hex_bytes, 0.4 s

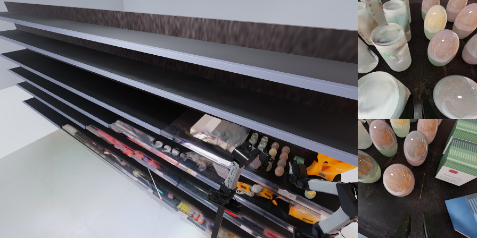R 735 1021 754, 20 68 71, 97 -4 -23, 18. L 607 1038 890, 48 57 67, 81 1 -59, 12. Camera 1094, 0 59 81, 100 0 0

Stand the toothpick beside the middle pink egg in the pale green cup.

7798639836ED8148E1D9778F7F987180F804809E39
